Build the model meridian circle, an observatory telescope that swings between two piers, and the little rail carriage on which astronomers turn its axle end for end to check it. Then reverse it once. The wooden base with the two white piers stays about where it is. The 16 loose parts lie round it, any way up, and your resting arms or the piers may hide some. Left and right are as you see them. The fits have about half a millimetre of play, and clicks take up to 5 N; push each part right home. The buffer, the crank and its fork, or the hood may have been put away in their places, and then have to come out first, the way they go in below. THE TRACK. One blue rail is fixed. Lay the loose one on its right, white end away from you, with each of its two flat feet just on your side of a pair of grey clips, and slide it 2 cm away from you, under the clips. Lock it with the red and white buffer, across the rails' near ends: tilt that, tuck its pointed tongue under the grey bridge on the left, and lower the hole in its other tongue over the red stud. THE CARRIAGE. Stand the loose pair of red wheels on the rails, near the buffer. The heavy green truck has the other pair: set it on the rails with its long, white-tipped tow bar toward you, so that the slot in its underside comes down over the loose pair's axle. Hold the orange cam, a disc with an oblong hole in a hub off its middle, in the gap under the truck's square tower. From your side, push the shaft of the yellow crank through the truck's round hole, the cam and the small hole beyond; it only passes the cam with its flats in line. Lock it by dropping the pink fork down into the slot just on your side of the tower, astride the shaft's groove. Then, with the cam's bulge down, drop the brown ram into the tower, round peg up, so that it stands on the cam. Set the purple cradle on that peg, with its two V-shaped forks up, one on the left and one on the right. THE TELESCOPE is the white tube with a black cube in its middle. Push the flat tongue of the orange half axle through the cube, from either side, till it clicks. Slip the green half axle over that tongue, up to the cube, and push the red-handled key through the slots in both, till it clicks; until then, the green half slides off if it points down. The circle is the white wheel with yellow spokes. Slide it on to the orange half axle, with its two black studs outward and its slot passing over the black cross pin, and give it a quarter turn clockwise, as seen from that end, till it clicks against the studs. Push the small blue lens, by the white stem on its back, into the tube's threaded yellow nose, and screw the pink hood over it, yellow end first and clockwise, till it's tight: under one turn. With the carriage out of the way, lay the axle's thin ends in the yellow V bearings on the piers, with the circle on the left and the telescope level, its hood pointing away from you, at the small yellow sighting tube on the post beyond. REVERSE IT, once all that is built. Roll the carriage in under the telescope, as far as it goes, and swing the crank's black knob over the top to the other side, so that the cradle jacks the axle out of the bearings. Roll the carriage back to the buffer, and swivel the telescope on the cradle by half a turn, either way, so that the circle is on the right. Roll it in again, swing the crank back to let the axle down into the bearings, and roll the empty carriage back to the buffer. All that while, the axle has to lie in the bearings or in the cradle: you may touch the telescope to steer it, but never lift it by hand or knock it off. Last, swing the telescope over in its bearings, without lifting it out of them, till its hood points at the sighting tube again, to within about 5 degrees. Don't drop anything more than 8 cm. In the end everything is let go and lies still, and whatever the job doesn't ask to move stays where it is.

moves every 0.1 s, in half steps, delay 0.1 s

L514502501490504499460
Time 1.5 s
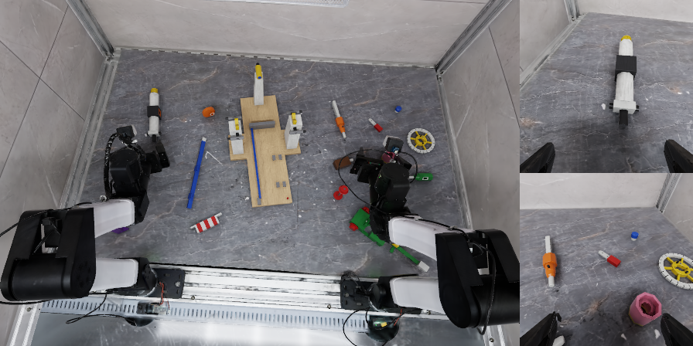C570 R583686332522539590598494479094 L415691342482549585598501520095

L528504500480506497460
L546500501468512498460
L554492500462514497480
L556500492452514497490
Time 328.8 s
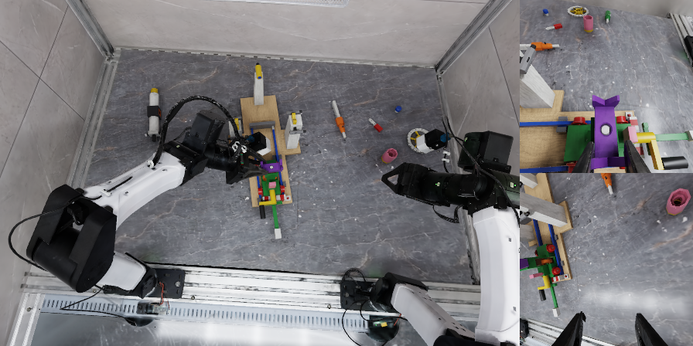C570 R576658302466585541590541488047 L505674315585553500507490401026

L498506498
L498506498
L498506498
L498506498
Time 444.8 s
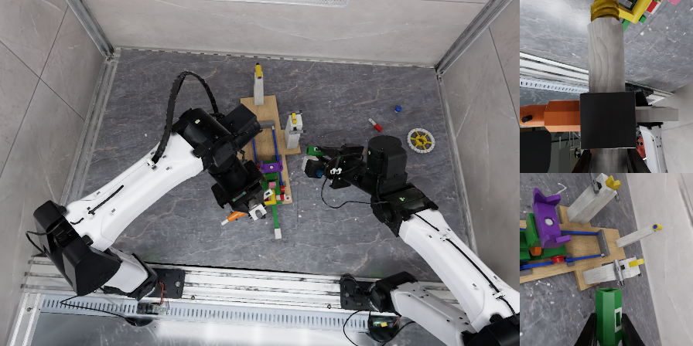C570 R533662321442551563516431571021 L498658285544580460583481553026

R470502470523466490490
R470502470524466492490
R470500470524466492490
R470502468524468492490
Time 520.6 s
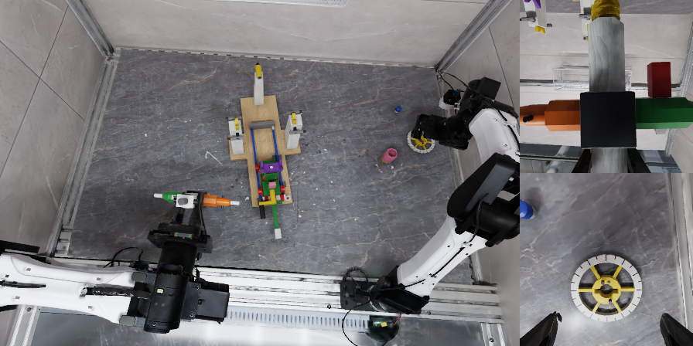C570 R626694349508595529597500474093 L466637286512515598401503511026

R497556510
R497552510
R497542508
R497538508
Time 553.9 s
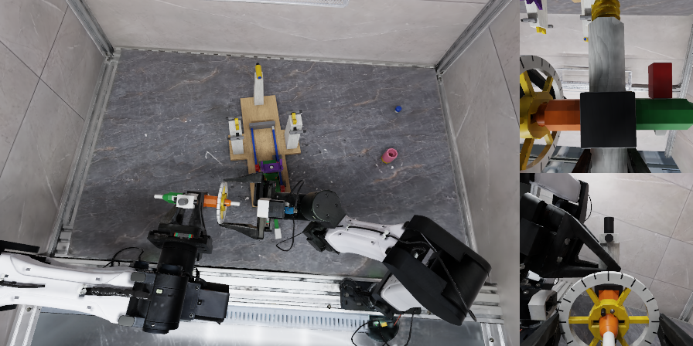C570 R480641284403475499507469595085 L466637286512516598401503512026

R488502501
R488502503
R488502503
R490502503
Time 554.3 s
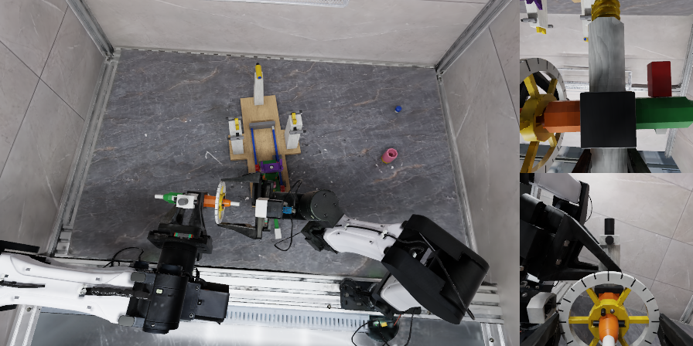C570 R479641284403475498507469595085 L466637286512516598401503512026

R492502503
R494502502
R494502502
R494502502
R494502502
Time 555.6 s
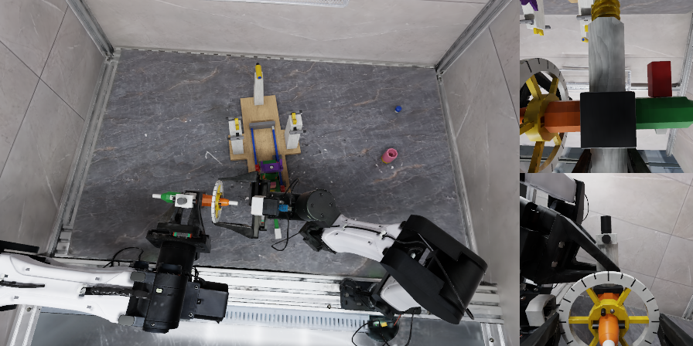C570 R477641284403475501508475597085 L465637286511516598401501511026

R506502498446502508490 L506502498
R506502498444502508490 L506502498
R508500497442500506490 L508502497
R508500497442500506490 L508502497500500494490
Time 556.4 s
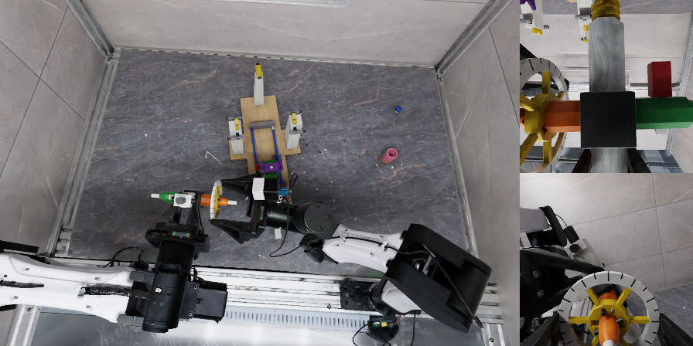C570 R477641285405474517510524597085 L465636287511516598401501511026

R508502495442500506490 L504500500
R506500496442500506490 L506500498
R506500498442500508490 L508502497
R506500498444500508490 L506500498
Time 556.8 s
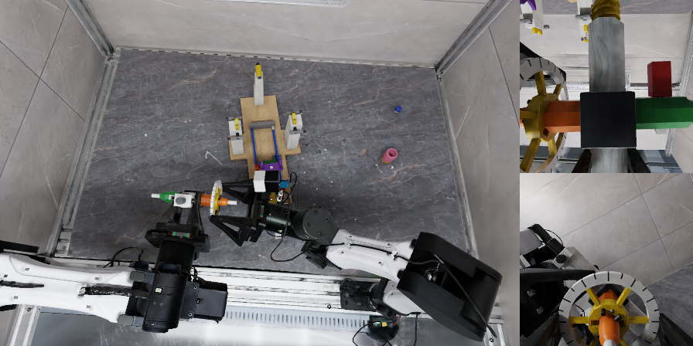C570 R477641285406477524510549587085 L465637287511516598401502511026

R508500497444500508490 L506500498
R508500497444500508490 L506500498
R508500497444500508490 L506500498
R506500498446500508490 L504498500
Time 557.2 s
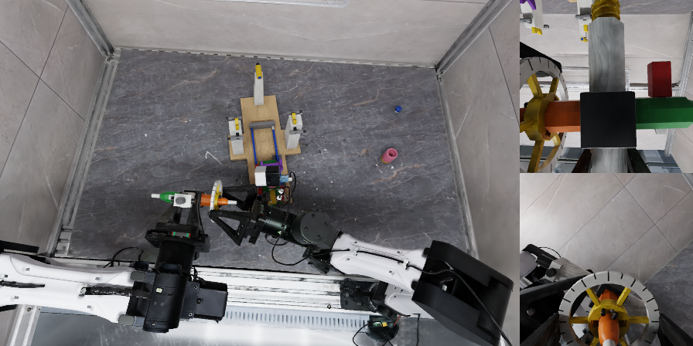C570 R477641285407482531510570571085 L465637287511516598401502510026

R506498498452500507490 L504498500
R504496498460498507490 L504500500
R502496498464498507490 L504498500
R500496498468498506490
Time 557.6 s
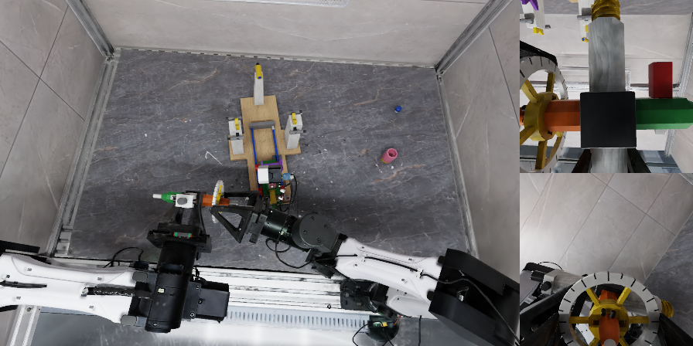C570 R478642285408487536509584553085 L465637286511516598401502511026

R500494498468498506490
R498494498470498506490
R498494498470498504490
R498494498470498504490
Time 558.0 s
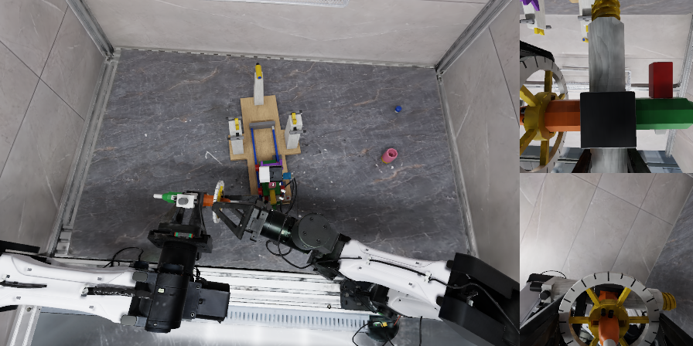C570 R478642285408491538507591540085 L466637286511516598401502511026

R498494498470498504490
R498492498470498506490
R498494498470498506490
R498492498470498506490
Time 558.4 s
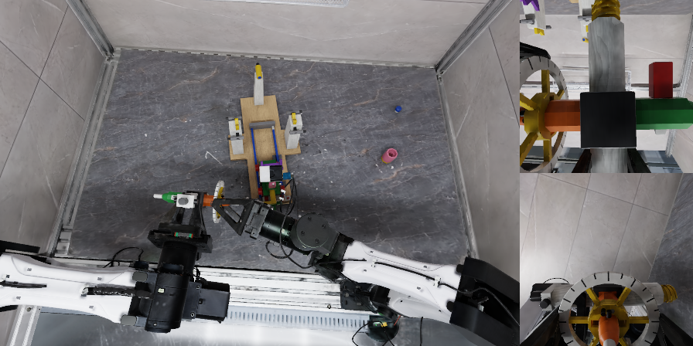C570 R478642285409495540506596527085 L466637286511516598401502511026

R498492498480498505490
R498492498486498505490
R498490498488498505490 L500496500
R498490498488498507490 L500494500
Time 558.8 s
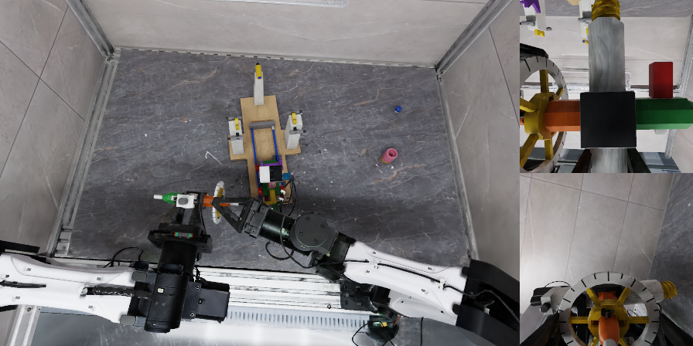C570 R478643285409498540507598521085 L466637286511517598401503511026

R498490498490498507490 L500494500
R498488498490498507490 L500494500
R498488500490498507490 L500494500
R498488500490498507490 L500492500
R498488500490498507490 L500492500
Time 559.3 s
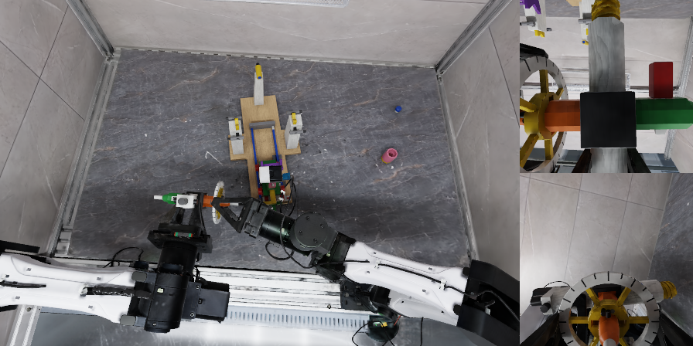C570 R478643285409498541507598520085 L466638286511518598401503510026

R498488500490498507490 L500492500
R498488498490498507490 L500492500
R498488498490498507490 L500492500
R500488498490498507490 L500492500
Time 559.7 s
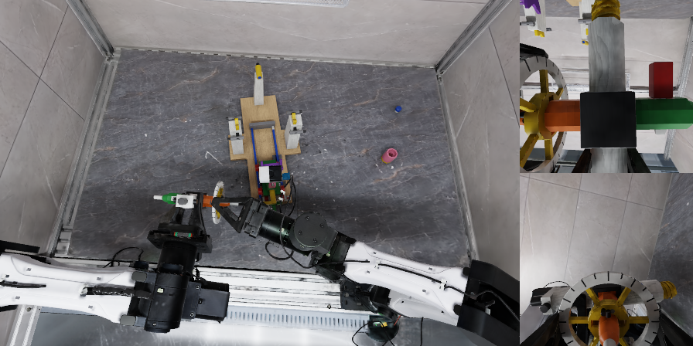C570 R478643285409499541508598520085 L465638286511518598401503510026

R500488498490498507490 L502492500
R500488500491498509490 L502492500
R500494500494498504490 L500492500
R500500500500500500490 L500492500
R500502500 L500492500
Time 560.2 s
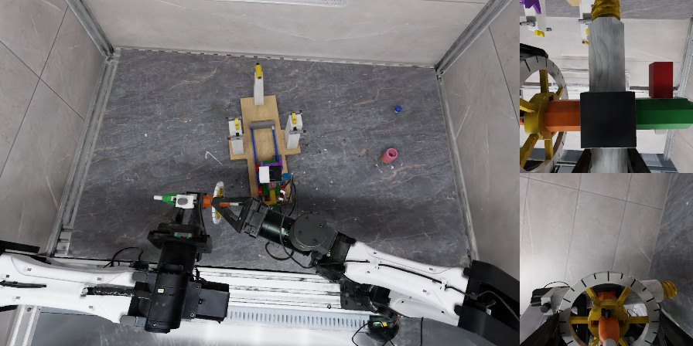C570 R478643285409499541508598520085 L465638286511518598401504510026

L502492502
L502492502
R500502500500500500514 L502492502
R500502500500500500510 L502492502
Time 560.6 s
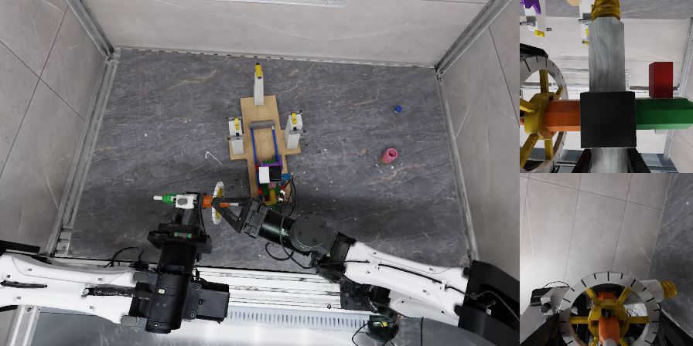C570 R478643285409499541508598520085 L465638286511518598401504510026

R500502500502500500507 L500492502
R502504502 L488500505501498508490
R502506502 L484502505501498510490
R502506502 L486502505499498508490
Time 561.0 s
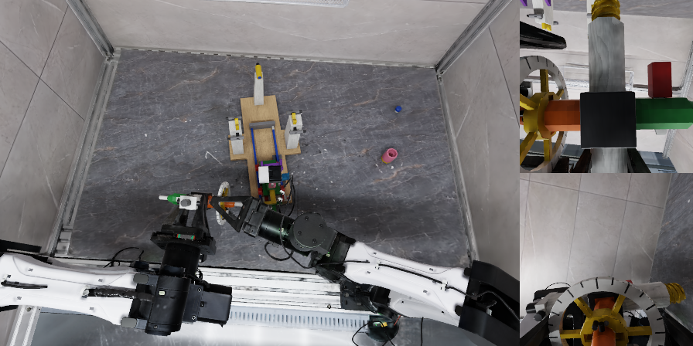C570 R478642285409499541506598518093 L468637286513515598401507512026

R502506500 L486504505499498508490
R502506500 L486504503498498506490
R502506500 L490504503
R502506500 L492506501
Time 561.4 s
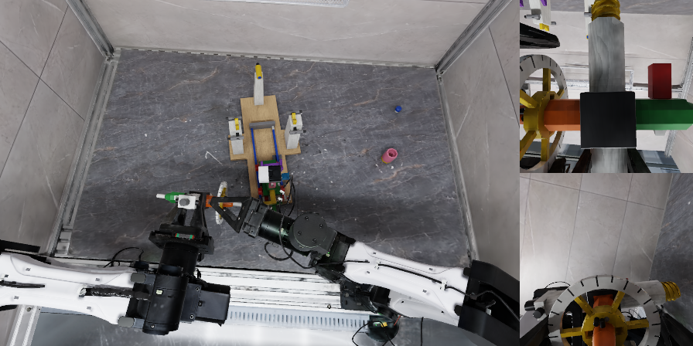C570 R478642285409498541507598520093 L467636286513515598401505512026

R502506498 L494506500
R502506498 L496506500
R502506500 L498506500
R502506500 L498506500
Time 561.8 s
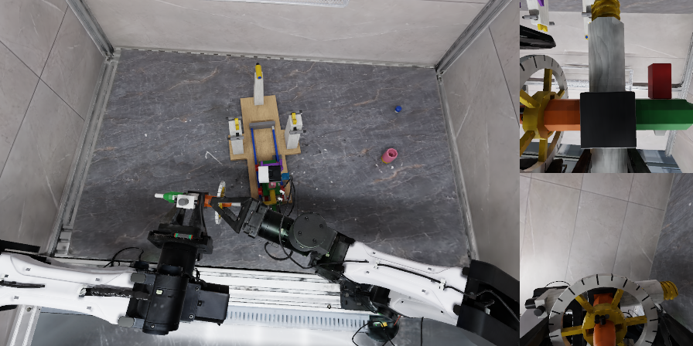C570 R478642285409498541507598521093 L466636286513515598401504512026

R502506498 L498506500
R502506498 L498506500
R502506500 L498506500
R502506500 L498504500
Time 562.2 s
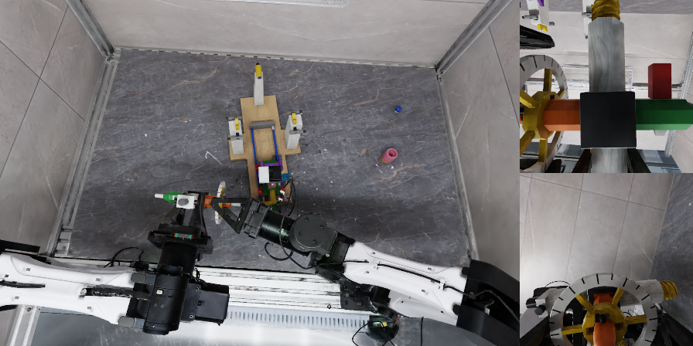C570 R478642285409498541507598521093 L466636286513515598401504512026

R500504500 L498504500
hold
R508500501
R514498501500500502500
R522498498
R526494500
R540492501
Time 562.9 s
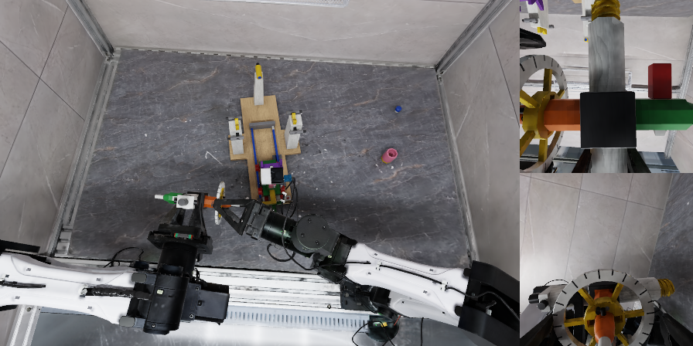C570 R479643284408498540507598521093 L466637286512517598401504511026

R554490500
R542486501
R538470495502498506500
R534468494505496508500
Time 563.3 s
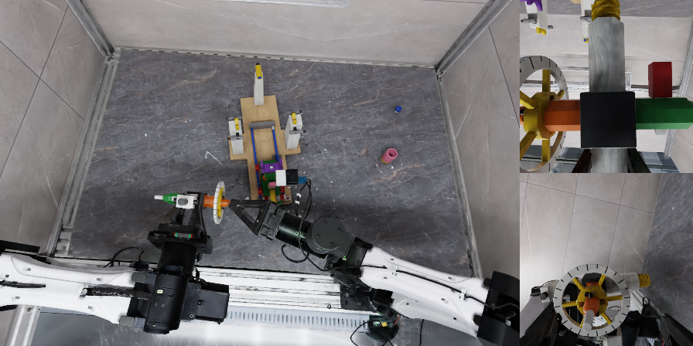C570 R487646284409501542510598519093 L466637286512517598401504511026

R538472493503496508500
R526472494505496508500
R520472493503496508500
R518474493502496506500
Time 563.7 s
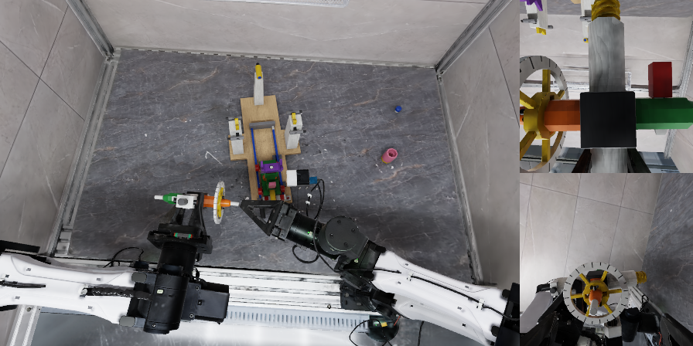C570 R492645284409500542509598520093 L466637286512517598401504511026

R520474495502496506500
R520470497505496508500
R518472495505496508500
R518474495503498508500
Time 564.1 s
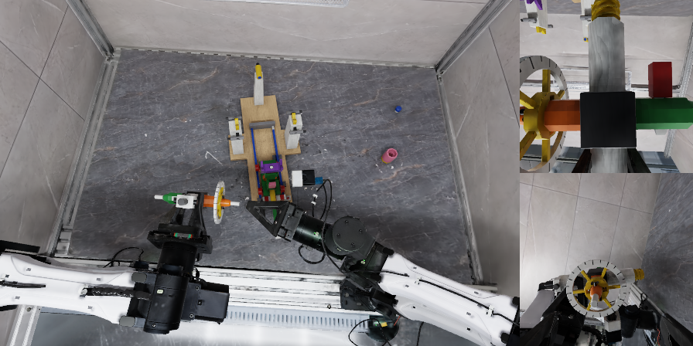C570 R495645283409501542510598519093 L466637286512516598401504511026

R516472495505498508500
R510470497505498508500
R506472498503498508500
R502474498503496508500
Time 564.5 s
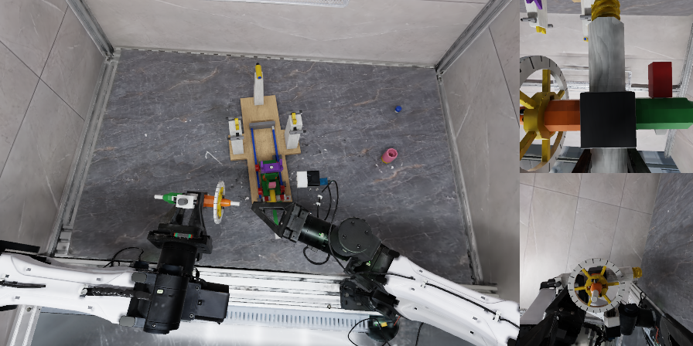C570 R497645283409501542509598519093 L466637286512516598401504511026

R502472498505496508500
R502472498505498508500
R502472498505498508500
R502472498505498508500
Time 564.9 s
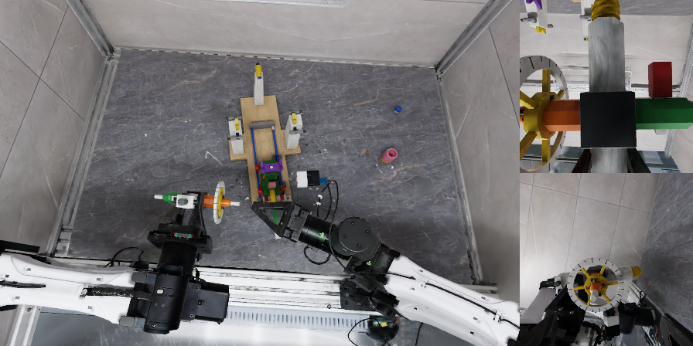C570 R497645283409501541509598520093 L466637286512516598401504511026

R500476500502498506500
R500480500502500506500
R498482500
R498482500
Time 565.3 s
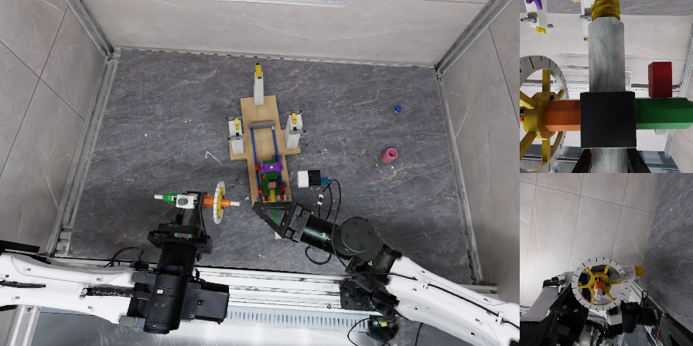C570 R498644283408499540508598520093 L466637286512516598401504511026

R498484500
R498484500
R498486502
R500488502
R500494502
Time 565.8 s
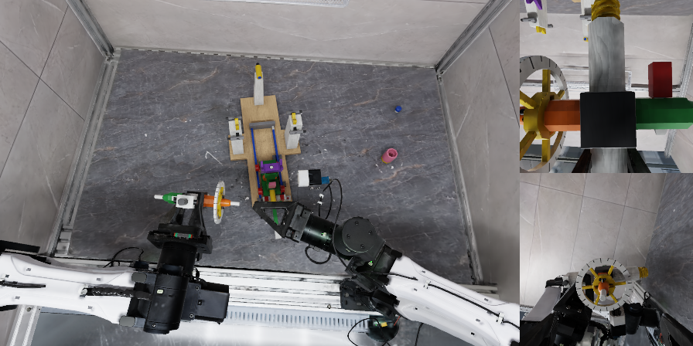C570 R497642283409498540507598521093 L466637286512516598401504511026

hold
hold
hold
R513508513500502494460 L502504500496498494490
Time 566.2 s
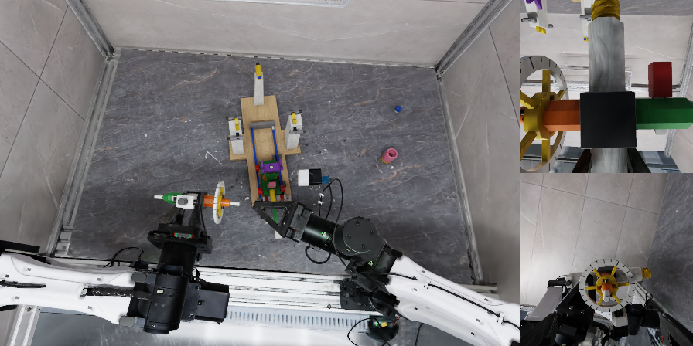C570 R497642283409497540506598521093 L466637286512516598401504511026

R526514526497502488460 L502510502491498489490
R541524539497504480460 L504514500487496481490
R549538543494502472476 L506518500482496477490
R551556541492500467486 L508526499476496476490
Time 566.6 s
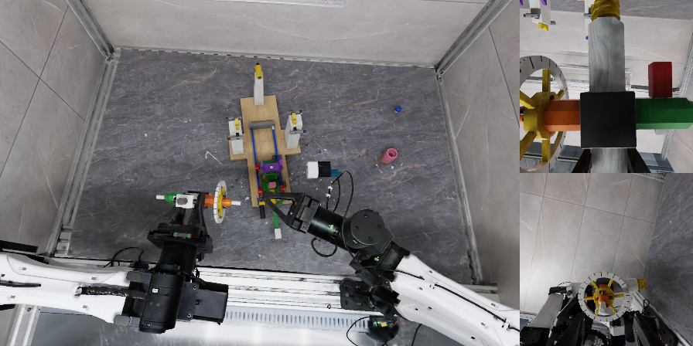C570 R503640289411498545509597521038 L466636286513516598401509511026

R551568541489498463500 L510532499472496474490
R531562520490494469500 L508530497475496480490
R531560520488492469500 L512534497475498480490
R538562525488492467500 L516538497472498478490
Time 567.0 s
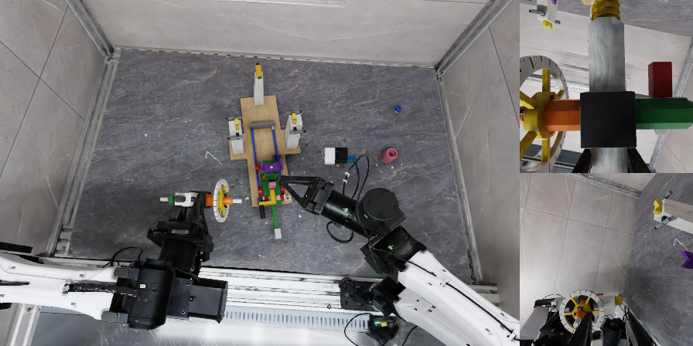C570 R511645297414510550521596518031 L467637286513521597402520509026

R532552522490494473500 L514534497475498480490
R536558524488496471500 L514536495474498478490
R538564523486494467500 L516540495472498476490
R534556522486496473500 L514536495475498480490
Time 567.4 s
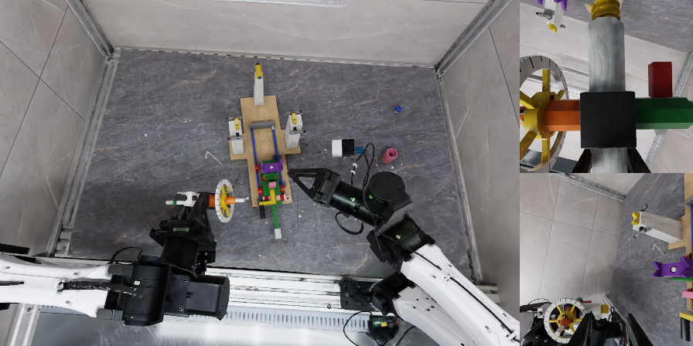C570 R518648303417520551532593516031 L468639286514527595404529506026

R540556525486498473500 L514536495474498476490
R542560525486496471500 L516538493472500472490
R533552520486496475500 L516536493474500476490
R540552523486496475500 L518536493474500474490
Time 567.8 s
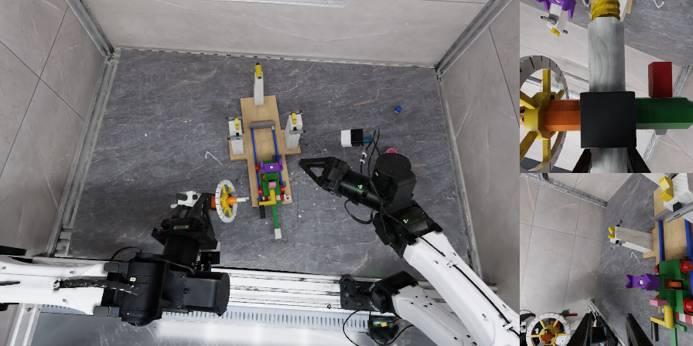C570 R525652311422531554543589511031 L468641287515532594407537502026

R544554523484496473500 L522536492472500470490
R537548517486496479500 L522534492474500474490
R543550519484498479500 L524532492474500470490
R547552517482496477500 L527532490472500468490
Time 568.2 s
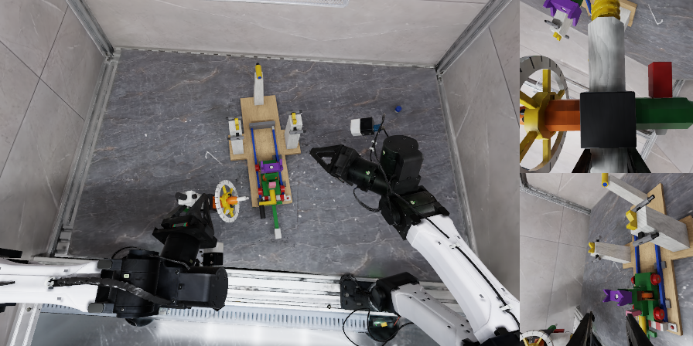C570 R532655318428540556553585508031 L469643287516537591410545498026

R539546513483496481500 L526530492474500470490
R543546515483496481500 L525530490474500468490
R547552515481496479500 L529530490471500464490
R541548511483498483500 L527526490474502468490
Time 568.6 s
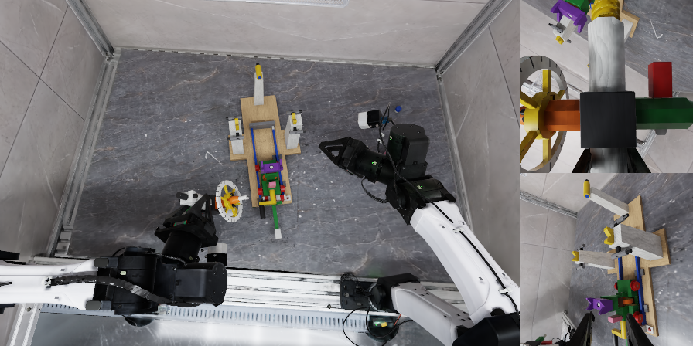C570 R539658324433548557561580504031 L470645287518541589414551494026

R545550513481498481500 L531526490473502464490
R549554515481498479500 L533526490471502462490
R543546513483500483500 L533524490474502466490
R549552515481500481500 L535524488473502464490
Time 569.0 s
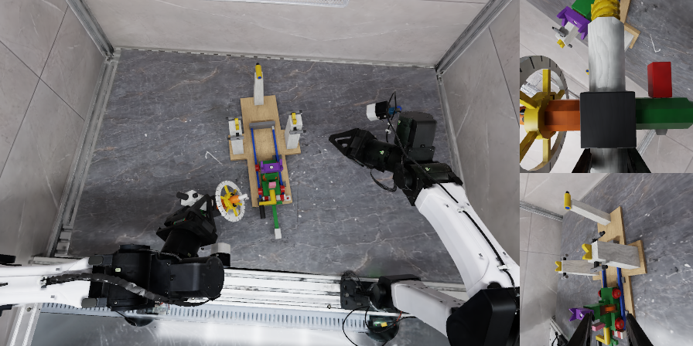C570 R547661330439555557567574500031 L471647287521546586420558489026

R551556514479500479500 L539524487471502460490
R545548511481500483500 L535522488475502464490
R551554512481502479500 L537518487473502460490
R553556512478502477500 L541518487473502458490
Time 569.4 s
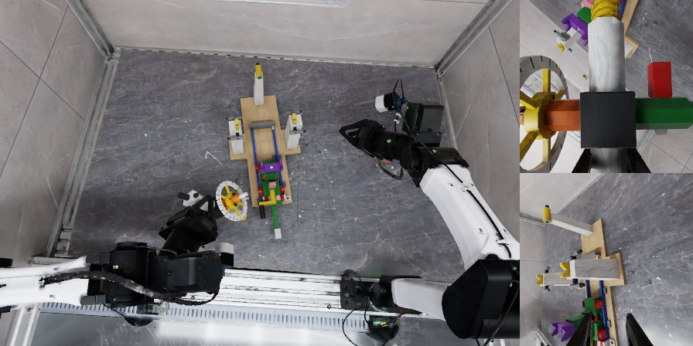C570 R554664336445561557573568497031 L472649286524549584425564483026

R543550509479500483500 L539516489475502462490
R551554510479502481500 L541516487473504460490
R557560510477502480500 L543516487471504456490
R544552505479500483500 L541512487475504460490
